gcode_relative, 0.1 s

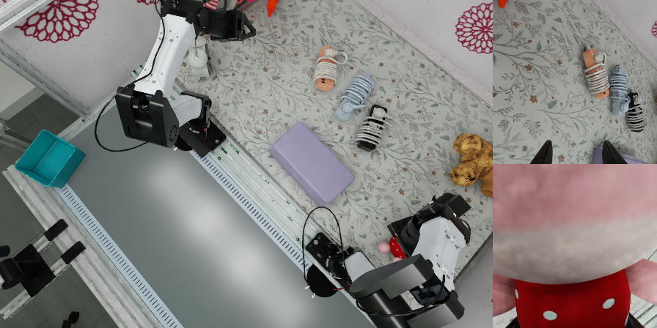R 169 -392 43, -6 -36 -93, -43 -83 35, 64. L 245 331 211, 72 -29 -63, 22 -77 60, 40. Camera -134 -61 863, 17 18 -97, 72 -69 0

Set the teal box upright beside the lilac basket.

T1 G91 G1 X0.1 Y0.0 Z4.9 A0.0 B0.0 C0.0 S23.6
T2 G91 G1 X-8.4 Y9.9 Z1.6 A1.2 B0.5 C2.3 S39.7
